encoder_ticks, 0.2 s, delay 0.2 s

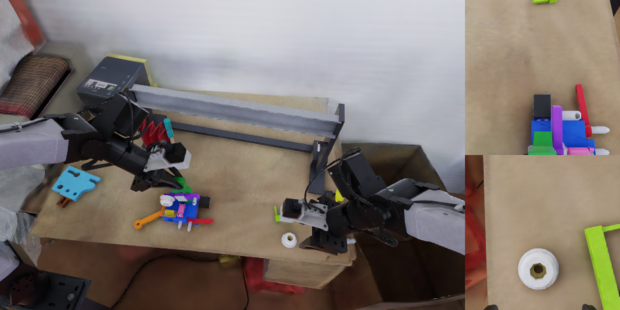R joints 37 87 48 -33 -23 -51, 204 -158 53, 0 49 -87, 100 2 1, 53. L joints -31 87 54 -26 36 47, 253 138 108, 4 -71 -70, -100 -4 -2, 14. Camera -49 -39 673, 57 10 -81, 17 -99 0
2465,3036,2600,1677,1791,1470,53,1698,3041,2667,1748,2461,2582,14

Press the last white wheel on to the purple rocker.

2485,3073,2580,1762,1795,1502,54,1698,3054,2651,1705,2439,2586,0
